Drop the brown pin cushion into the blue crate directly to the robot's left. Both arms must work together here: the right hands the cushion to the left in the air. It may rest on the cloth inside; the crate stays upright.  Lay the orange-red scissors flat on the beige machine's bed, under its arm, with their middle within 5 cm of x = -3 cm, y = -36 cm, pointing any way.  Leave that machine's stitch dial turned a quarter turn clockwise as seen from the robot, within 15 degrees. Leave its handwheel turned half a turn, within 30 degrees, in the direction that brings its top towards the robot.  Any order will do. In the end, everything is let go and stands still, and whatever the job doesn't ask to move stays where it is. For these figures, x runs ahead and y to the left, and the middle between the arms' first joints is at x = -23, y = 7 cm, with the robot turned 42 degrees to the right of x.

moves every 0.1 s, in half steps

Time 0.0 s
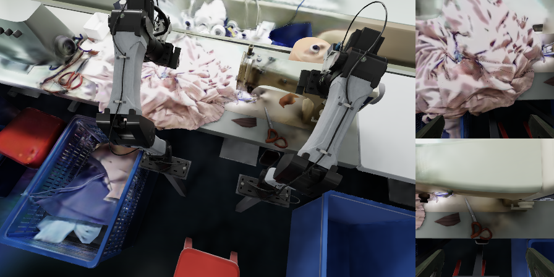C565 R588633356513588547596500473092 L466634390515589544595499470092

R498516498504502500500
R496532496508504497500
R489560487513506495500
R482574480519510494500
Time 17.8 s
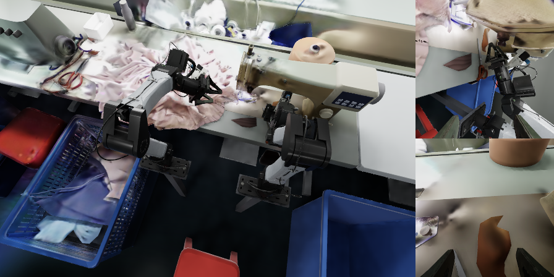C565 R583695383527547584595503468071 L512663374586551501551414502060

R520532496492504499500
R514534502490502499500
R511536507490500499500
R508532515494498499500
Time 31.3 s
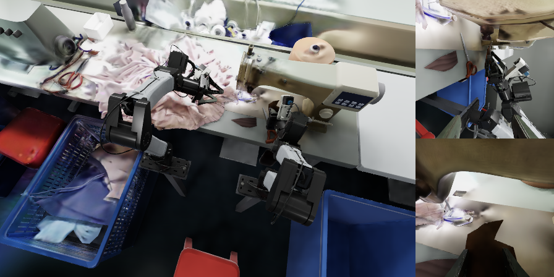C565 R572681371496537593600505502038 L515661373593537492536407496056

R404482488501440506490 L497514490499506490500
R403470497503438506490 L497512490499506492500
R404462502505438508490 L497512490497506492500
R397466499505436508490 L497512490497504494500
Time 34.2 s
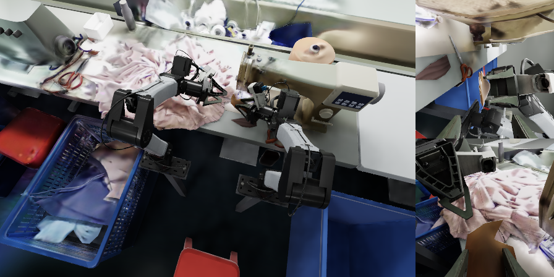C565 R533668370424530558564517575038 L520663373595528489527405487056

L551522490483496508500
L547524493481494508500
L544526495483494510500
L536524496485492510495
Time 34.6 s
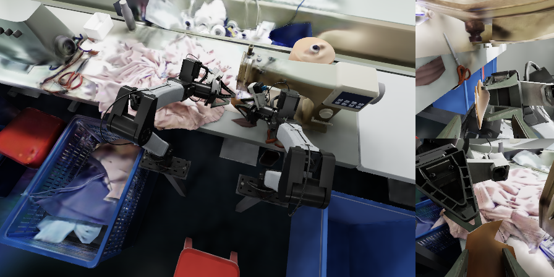C565 R533668370424530558564517575038 L528666372595528488527404490055

L532522497487494507495
L526518497489494507500
L520516498491494507500
L514510498492496505500
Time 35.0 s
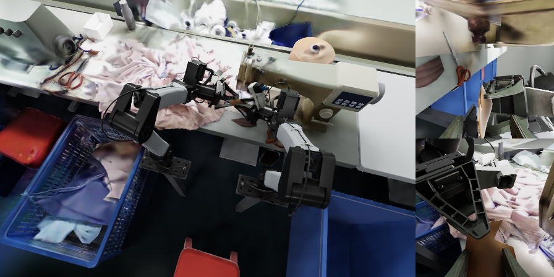C565 R533668370424530558564517575038 L531667372595529488529404493052

L510508499494496505500
L506508499496496504460
L506506497496498504460
L506504497498498504469
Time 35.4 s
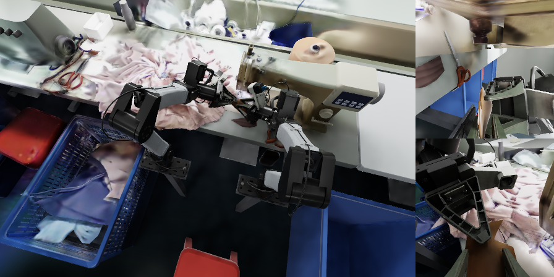C565 R533669370424530557564517575038 L531668372595529489529404494012

L506504497498498504486
L506504497498498504491
L506504497498498504491
L504502498500500502491
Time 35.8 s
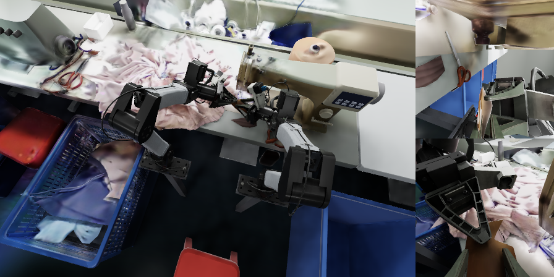C565 R533669370424531558564517575038 L531668372595530489530405496010

L504502498
R498496500 L504500498
R498496500 L504500498
R498496498 L504500498
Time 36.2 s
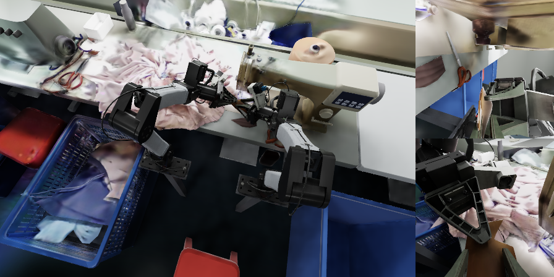C565 R533669370424531558564517575038 L532668372595531490530405495010

R498496498 L504500498
R498496498 L504500498
R498496498 L504500498
R498496498 L504500498
R498496498 L502500498
R498496498 L502500498
R498496498 L504500496
R498496498 L502500496
R498496498 L502500496
R498496498502498502531 L502500496
R498498498502498502531 L502500496
R498500496500498500525
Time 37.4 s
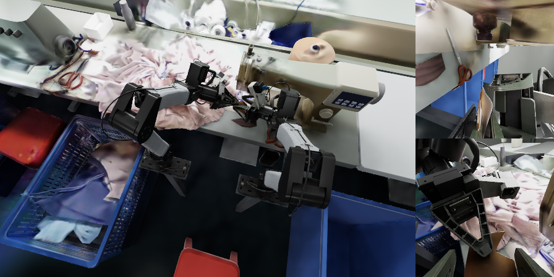C565 R532667370422527557562516577068 L533669371594532488532405496010

R504514500494504499500 L497496506
R508516503496506496500 L495496509
R509512505498506496500 L495496507
R512510501498506496500 L496496504
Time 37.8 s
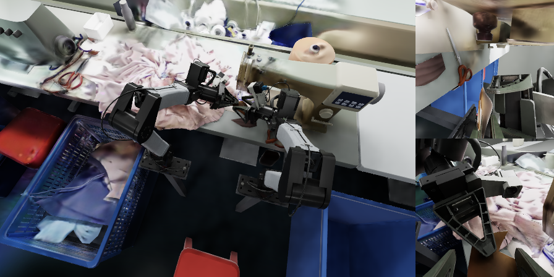C565 R532667369422528556561517577068 L533669371594532488532405496010

R518508496498506496500 L498496502
R525502491498504496500 L486488504
R531494489 L474484505
R539484486508502495500 L454470507
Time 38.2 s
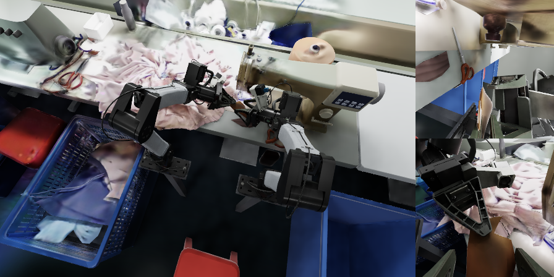C565 R535669367423532556563522574068 L529671371593534488534406501010

R540476484511500495500 L443450508510500495491
R540478482513498495500 L422436523520492498491
R540482484513498493500 L407436534528486503491
R540490484513498489500 L385456551534474514491
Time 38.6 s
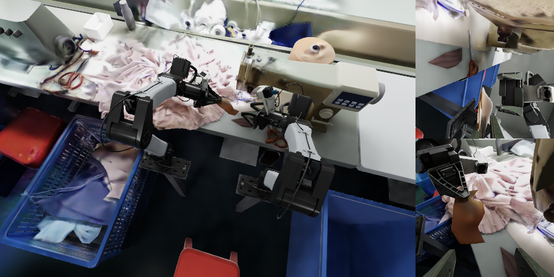C565 R541669362425534556565525572068 L514667374592538495539408511010

R543496485512500485500 L370474562539464524491
R549506485512502481505 L357488568540458534491
R553516486508502479505 L351496569535454542491
R561528485505504475505 L344500561528454549491
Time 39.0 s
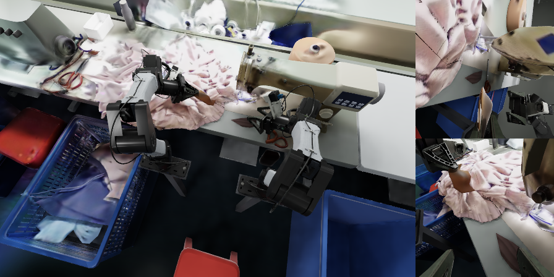C565 R547671358428540557568523570073 L490667383583551523549414515010

R567536485503506472500 L339502554520454552491
R574544480500506468505 L334502542514456553491
R578548475496506464500 L331502535508456555491
R582552473494506462505 L327506521500456554491
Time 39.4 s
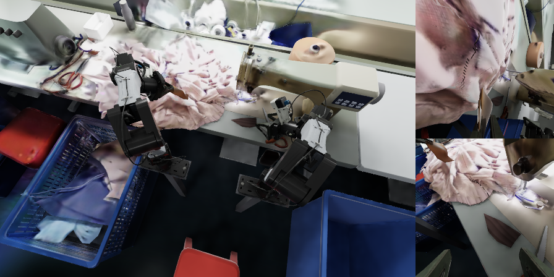C565 R558677354437551559574518564079 L463669390559567545562427527010

R583554471492506463500 L324510511492456553491
R583556469490506465500 L324520495483458550491
R581556465488506467500 L325524481477458549491
R575552466487506469505 L329534460473460545491
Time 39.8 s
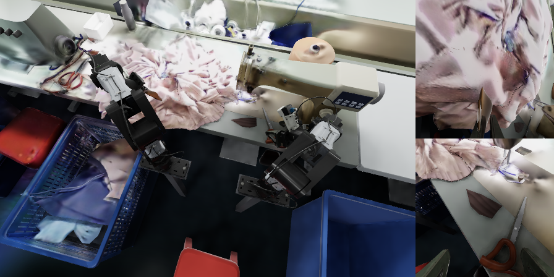C565 R570685349450563559580509559082 L436673389530581550567444550010

R569548466485506473505 L335540446468464542491
R561544469485506477505 L345548428466468538491
R557540472488506479500 L352552418465470534491
R548534475488504483500 L357554409463472532491
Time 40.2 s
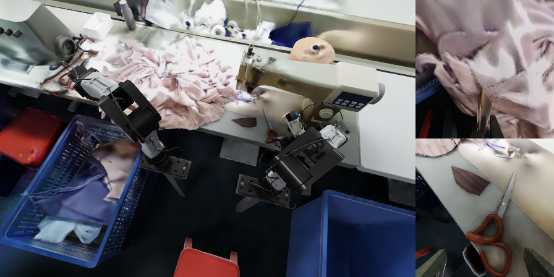C565 R579691345460572556583504555088 L412682378508592539561464571010

R542532477490504485500 L361556405463474528491
R534526482491502489500 L365558402461474526491
R527522485493502493500 L362558400460474524491
R519516488494502497500 L362572400458476525491
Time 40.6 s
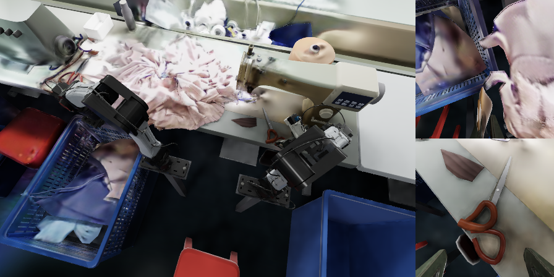C565 R583694342464576554584501554088 L391693364494597524551482584010

R513510493 L372580397460478520491
R510508495 L381586408468482520491
R510506497 L386592416472486517491
R510506497 L401606426477492511491
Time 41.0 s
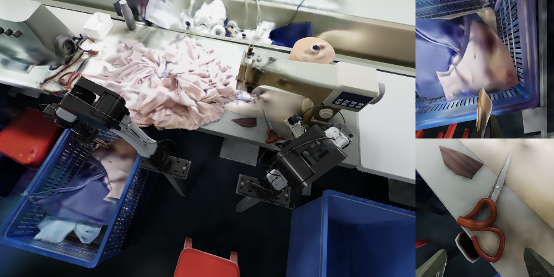C565 R583694342465577553584501554088 L372711350485598510542497591010

R510506497 L412616431483496506491
R508504497 L425616442487498505491
R504502500 L434610449490500503491
L444592462492502503491
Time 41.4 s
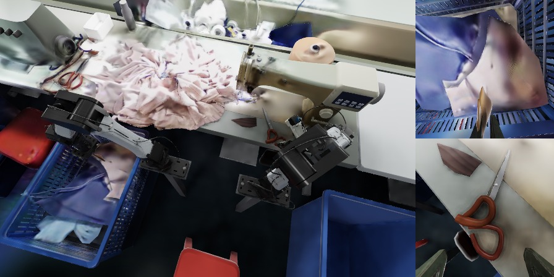C565 R584695342465577553585501553088 L362732342484599506540501592010

L448576467494502505491
L455554475494502505491
L464540480494502505491
L472518487494502505491
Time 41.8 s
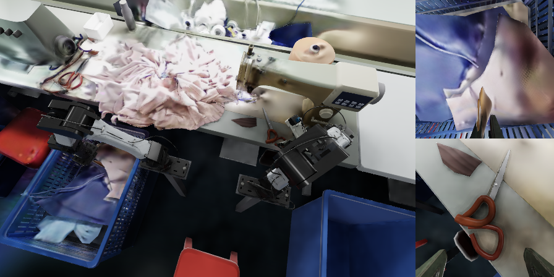C565 R584695342465577553585501553088 L357743338484599505541502591010

L479504490494500505491
L481496494496500504491
L481496494
L483496494
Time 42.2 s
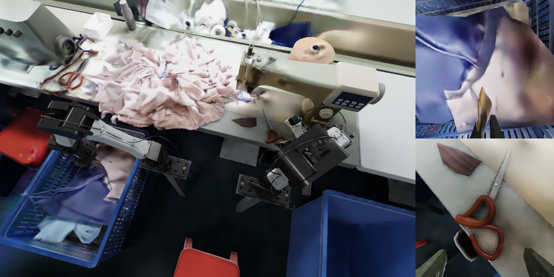C565 R584695342465577553585501553088 L357743338483598505542502591010

L483498494
L487498493
L493500495
L498500496
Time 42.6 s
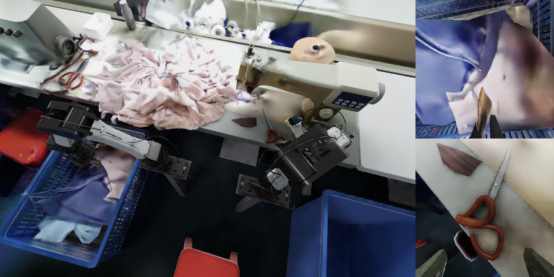C565 R584695342465577553585501553088 L355743338482598505541503591010

hold
hold
hold
hold
hold
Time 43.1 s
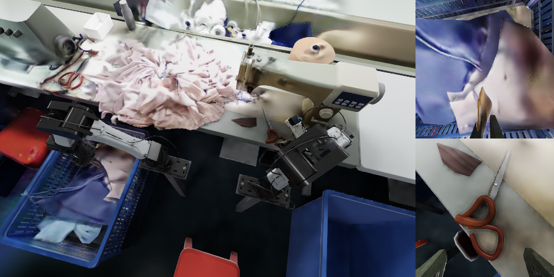C565 R584695342465577553585501553088 L355743337482598504541504591010

R500508502 L500500500500500500540
R498518504498498502500 L500500500500500500540
R492532503497498506500 L500488500500500500533
R486544504493498511500 L500474500500500500507
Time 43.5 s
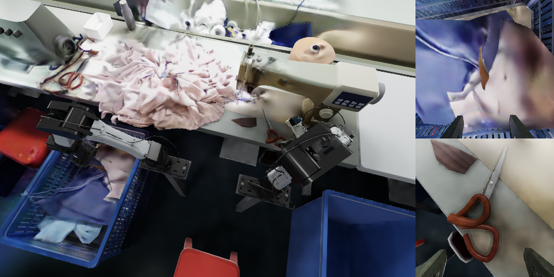C565 R587697343466577554585500553088 L355743337482598504541504591053

R482544500493498511500 L500452500
R474544497493498513500 L494428501
R469538495495498511500 L482410504501500508500
R467536494495498511500 L472404505501500512500
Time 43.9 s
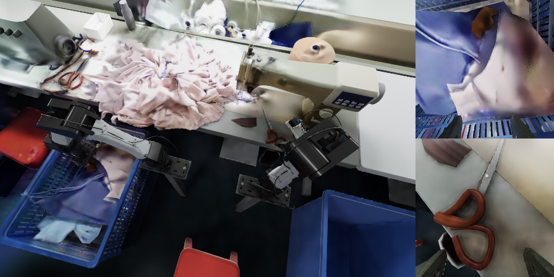C565 R588703344466577553585501553088 L357738337487599503541503591054

R467528492495498511500 L474420505501500512500
R467524492495498511500 L482438504501500510500
R467520492495498509500 L488454503501500508500
R469520493495498509500 L488462503501500508500
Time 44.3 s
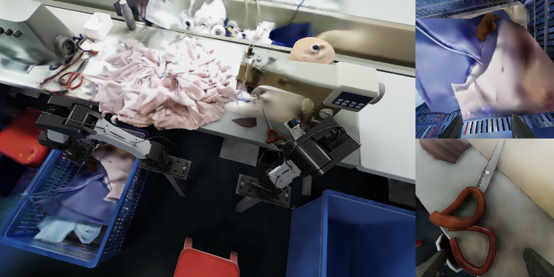C565 R587705344466577553585501553088 L356733337485599503541503591054

R469518491495498511500 L488464503501500508500
R469516491495498511500 L488464503501500508500
R469514491495496509500 L488464503501500508500
R471512491495496509500 L488464503503500508500
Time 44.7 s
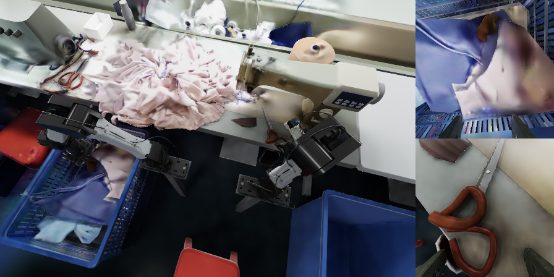C565 R587705345465577553585502553088 L355731337484599503541504591054

R471512491495498509500 L490470503503500506500
R471512491497498508500 L496484502
R477508492497498506500
R487504495
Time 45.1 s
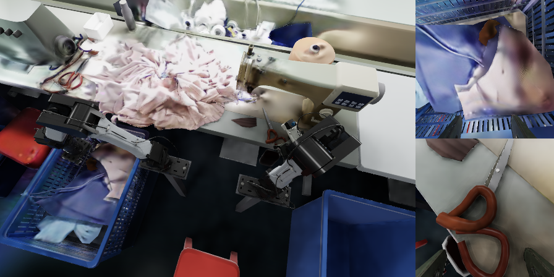C565 R584707343463577551584505554088 L355728337482598503541504591054

R494500499
R496500500
R496500500
hold
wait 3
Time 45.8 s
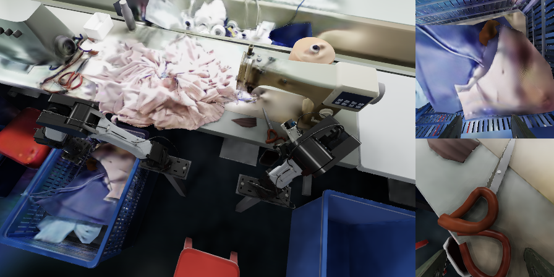C565 R584707344462577551584505554088 L354728337482598503541504591054

R500500498500500500460
R500502498500500500460
R502500500500500498460
R502500500500500498460
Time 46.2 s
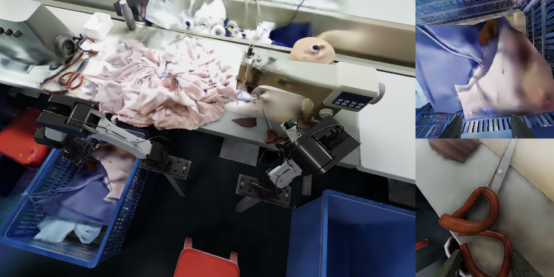C565 R583707343462577551584506554055 L354728337482598503541504591054

R502500500500500500460
R502500500500500500460
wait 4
R502492500
R502484500
R503470506500504498490
